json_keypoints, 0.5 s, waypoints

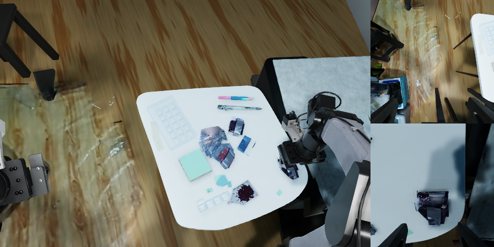R 255 -358 52, 0 1 -100, -3 -100 -1, 64. L 276 280 324, 48 1 -88, 1 -100 0, 92. Camera 69 11 816, 44 -10 -89, -22 -98 0
{"right": {"points": [255.1, -358.3, 172.2, 256.6, -315.4, 52.5, 253.7, -399.7, 51.9]}, "left": {"points": [218.4, 278.5, 429.2, 276.8, 223.7, 323.8, 275.3, 335.7, 324.2]}}

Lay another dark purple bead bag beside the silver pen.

{"right": {"points": [254.5, -358.2, 140.3, 256.7, -314.7, 20.6, 252.3, -399.9, 19.9]}, "left": {"points": [218.3, 278.4, 429.3, 276.8, 223.5, 324.0, 275.2, 335.5, 324.2]}}
